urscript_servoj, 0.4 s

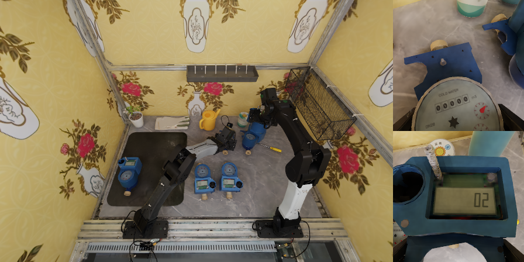R joints 7 110 114 -63 9 17, 473 -275 243, 51 -9 -85, -21 -98 -2, 86. L joints -46 138 108 -13 -12 -14, 472 -118 68, 65 -35 -67, -45 -89 3, 78. Camera -138 65 883, 65 1 -76, 0 -100 -1
servoj([0.1192, 1.9217, 1.9853, -1.1022, 0.1521, 0.2956]) # right
rq_move(7) # right
servoj([-0.7952, 2.4155, 1.8932, -0.2348, -0.2142, -0.2391]) # left
rq_move(30) # left

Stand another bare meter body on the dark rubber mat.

rq_move(50) # right
servoj([-0.7967, 2.3629, 1.9663, -0.3801, -0.2189, -0.2417]) # left
rq_move(88) # left
